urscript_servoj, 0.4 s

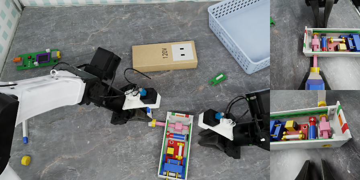R joints 17 95 25 6 -49 -50, 218 -111 15, 6 79 -60, 98 -16 -11, 20. L joints -26 103 55 -23 45 66, 264 46 65, -10 -74 -66, -99 13 0, 16. Camera -1 5 713, 47 11 -88, 6 -99 -9
servoj([0.2917, 1.6653, 0.4407, 0.0995, -0.8515, -0.8712]) # right
rq_move(199) # right
servoj([-0.4589, 1.8017, 0.9626, -0.4099, 0.7908, 1.1432]) # left
rq_move(211) # left

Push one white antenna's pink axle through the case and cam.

servoj([0.2956, 1.6495, 0.4599, 0.1760, -0.8428, -0.8675]) # right
rq_move(194) # right
rq_move(229) # left
